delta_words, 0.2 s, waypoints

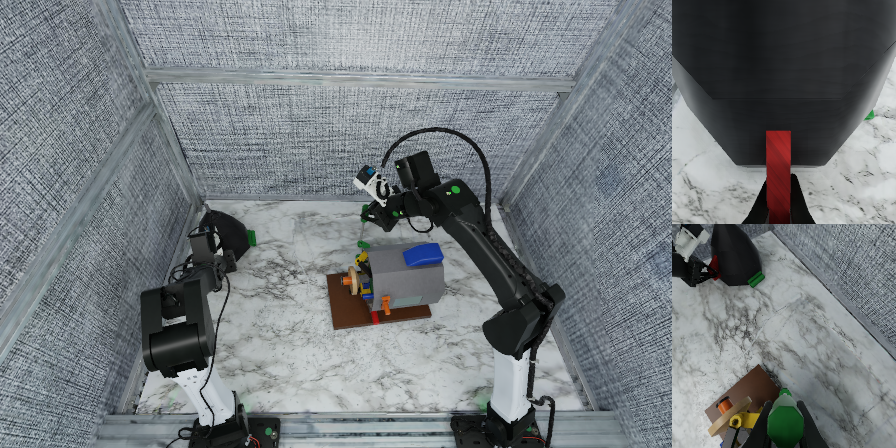R 93 607 526, -58 70 40, 57 0 82, 18. L -325 844 538, -14 73 67, 97 -5 25, 11. Camera 900, 2 78 63, 100 -3 0

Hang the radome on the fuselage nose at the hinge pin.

R right 0 tipaway 0 close 13 L right 4 up 37 near 7 cw 4 tipleft 1 close 11
